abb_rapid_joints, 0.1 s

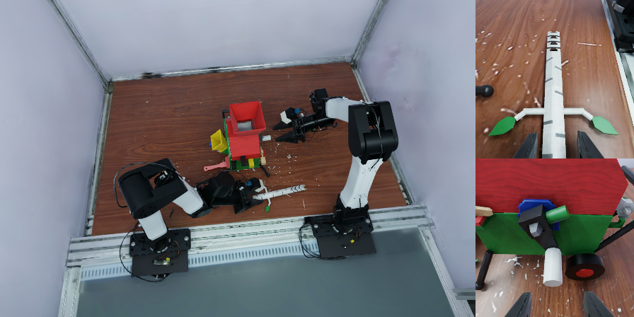R joints 3 110 65 -42 -69 -88, 323 -131 97, -3 93 -36, 100 5 2, 41. L joints -63 99 18 50 18 10, 116 -36 25, 10 -87 -49, -99 -12 1, 31. Camera -199 45 936, 46 -2 -89, -9 -100 -2
T_ROB_R: MoveAbsJ [2.9,109.9,65.1,-42.2,-68.8,-88.4], vmax, fine, tool0;
T_ROB_R: g_MoveTo 41.4;
T_ROB_L: MoveAbsJ [-63.1,98.9,18.0,49.5,17.7,9.7], vmax, fine, tool0;
T_ROB_L: g_MoveTo 31.4;

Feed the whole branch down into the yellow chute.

T_ROB_R: MoveAbsJ [3.2,110.6,64.3,-41.4,-70.3,-87.6], vmax, fine, tool0;
T_ROB_R: g_MoveTo 41.9;
T_ROB_L: MoveAbsJ [-63.6,99.9,18.4,51.5,16.4,9.1], vmax, fine, tool0;
T_ROB_L: g_MoveTo 31.7;
